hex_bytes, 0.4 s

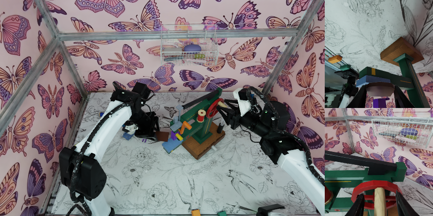R 226 554 467, -62 17 77, 78 -1 63, 45. L -36 659 405, 45 89 -2, 19 -8 98, 41. Camera 880, -1 77 64, 100 2 0

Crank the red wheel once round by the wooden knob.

81E8048047FD8127FAEAC7FC7FB7F7800800800ACE
